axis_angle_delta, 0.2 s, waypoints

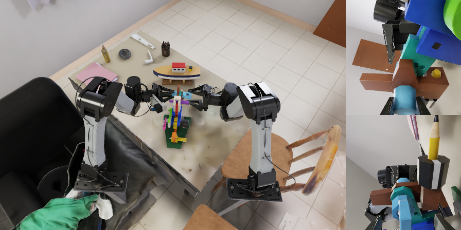R 385 -44 99, 9 100 0, -32 3 -95, 59. L 391 38 105, 19 -98 -7, -30 1 -95, 24. Camera -189 0 857, 53 3 -85, 5 -100 -1

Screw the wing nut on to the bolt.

right position: 0.3 0.2 0.2; rotation: 0.02 -0.92 -0.40 3.6; gripper: 6.0
left position: 0.3 0.1 -0.2; rotation: 0.10 0.41 0.91 0.7; gripper: 0.0
